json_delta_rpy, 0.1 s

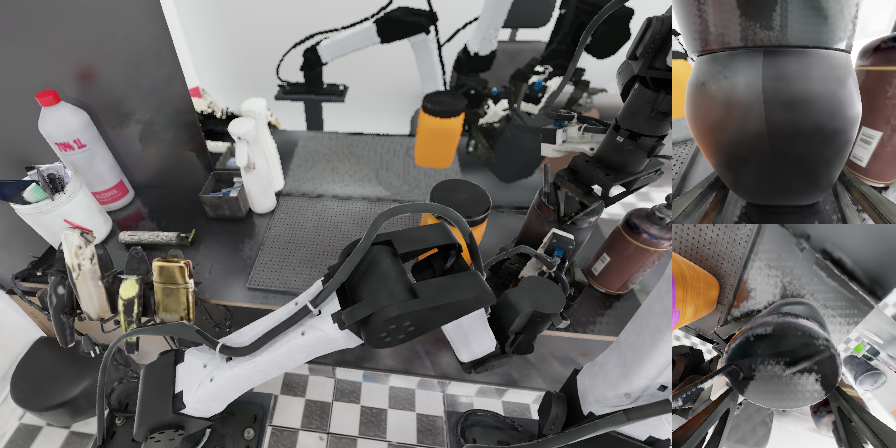R 321 -326 151, 0 2 -100, 50 -87 -1, 88. L 320 -301 41, 89 -46 1, -46 -89 -3, 88. Camera -105 -2 539, 69 10 -72, 10 -99 -4

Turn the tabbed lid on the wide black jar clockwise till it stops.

{"right": {"position": {"x": -0.5, "y": 1.8, "z": 0.0}, "rotation": {"roll": 0.0, "pitch": 0.0, "yaw": -4.1}, "grip": 0.86}, "left": {"grip": 0.90}}
